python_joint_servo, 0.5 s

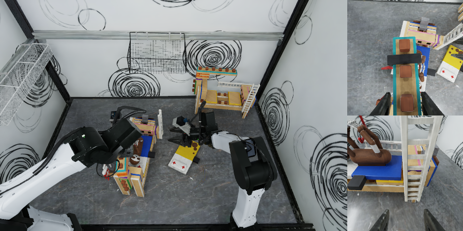R joints 14 107 59 9 -60 -38, 381 -57 139, 17 93 -33, 99 -16 5, 44. L joints -53 81 88 -74 -31 -50, 247 123 282, 63 3 -78, 5 -100 0, 41. Camera -131 -49 897, 64 -2 -77, -1 -100 1
right.servo_j([0.251, 1.866, 1.038, 0.151, -1.040, -0.661])
right.gripper.move(0.044)
left.servo_j([-0.919, 1.405, 1.535, -1.292, -0.549, -0.868])
left.gripper.move(0.041)

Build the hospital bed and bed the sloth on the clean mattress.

right.servo_j([0.256, 1.941, 1.049, 0.331, -1.071, -0.580])
left.servo_j([-0.920, 1.416, 1.554, -1.398, -0.634, -1.077])
left.gripper.move(0.040)
